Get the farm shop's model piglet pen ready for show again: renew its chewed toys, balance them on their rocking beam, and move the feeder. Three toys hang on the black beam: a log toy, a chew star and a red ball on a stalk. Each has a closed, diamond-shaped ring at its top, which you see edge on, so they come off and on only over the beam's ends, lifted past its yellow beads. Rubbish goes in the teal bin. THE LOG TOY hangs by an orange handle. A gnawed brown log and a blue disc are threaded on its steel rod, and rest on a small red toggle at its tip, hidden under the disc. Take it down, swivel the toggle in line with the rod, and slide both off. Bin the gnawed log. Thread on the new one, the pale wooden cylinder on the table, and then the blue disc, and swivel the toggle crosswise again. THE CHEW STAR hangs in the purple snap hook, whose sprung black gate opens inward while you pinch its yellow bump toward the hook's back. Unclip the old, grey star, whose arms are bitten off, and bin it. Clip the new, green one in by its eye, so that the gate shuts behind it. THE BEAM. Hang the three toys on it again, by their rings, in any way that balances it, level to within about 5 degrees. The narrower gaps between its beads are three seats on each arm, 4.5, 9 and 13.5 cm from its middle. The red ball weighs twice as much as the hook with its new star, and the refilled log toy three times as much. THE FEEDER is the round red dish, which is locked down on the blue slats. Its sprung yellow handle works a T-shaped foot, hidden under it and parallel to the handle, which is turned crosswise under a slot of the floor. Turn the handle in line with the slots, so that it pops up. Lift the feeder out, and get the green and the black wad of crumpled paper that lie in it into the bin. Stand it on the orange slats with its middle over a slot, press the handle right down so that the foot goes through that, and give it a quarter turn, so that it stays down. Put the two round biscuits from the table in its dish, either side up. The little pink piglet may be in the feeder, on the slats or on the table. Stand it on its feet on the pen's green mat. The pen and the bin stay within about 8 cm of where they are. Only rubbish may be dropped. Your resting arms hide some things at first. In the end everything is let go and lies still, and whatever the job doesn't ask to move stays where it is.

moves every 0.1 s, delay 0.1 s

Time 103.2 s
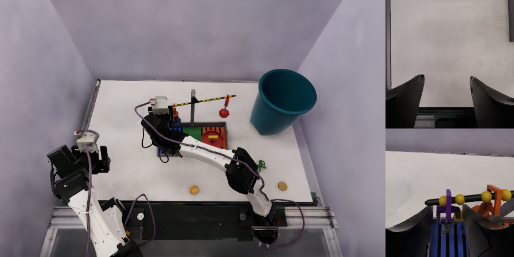C561 R472695379497519598600496504039 L412702324500565576600499500063

R499510500
R499512500
R500513500
R499510501
R499508500
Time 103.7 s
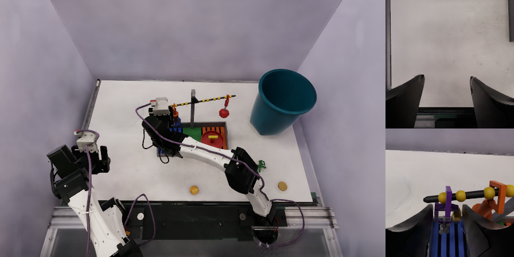C561 R472697379497518598600496504039 L412702324500565576600499500063

R499505501
R499505500
R499505500
R499506500
R499506500
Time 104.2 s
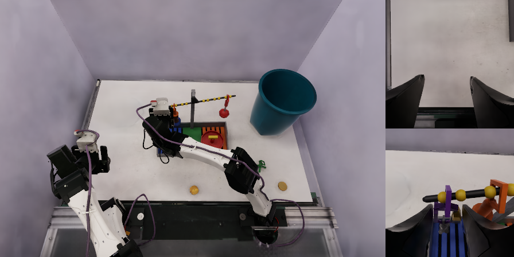C561 R472697379496518598600497504039 L412702324500565576600499500063

R500505500
R500503500
R500502500
R500502500
R500502500
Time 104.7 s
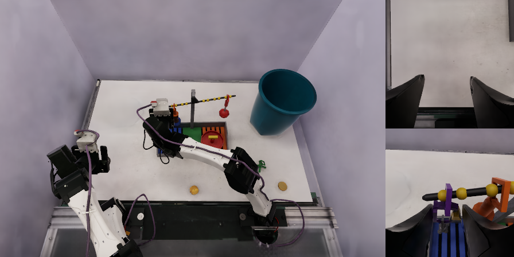C561 R472698379496518598600497505039 L412702324500565576600499500063

R500502500
R500502500
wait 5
R500502500500500499461
R500502500500501499461
R500502500500500499471
R500502500499500499471
R500502500499500499471
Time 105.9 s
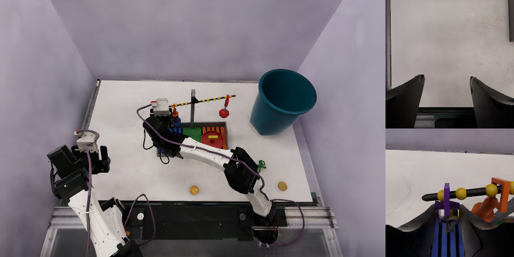C561 R472698379496518598600497504030 L412702324500565576600499500063

R501502499
R502502499
R501497499
R499493499499500498490
R496486499499496498490
